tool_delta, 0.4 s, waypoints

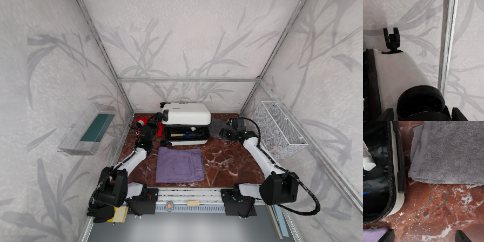R 302 702 462, -13 80 58, 97 23 -10, 59. L -186 610 537, 10 2 99, 2 -100 2, 54. Camera 892, -1 77 64, 100 1 0

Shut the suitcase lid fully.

R487476429500488547512 L489453468503498497459
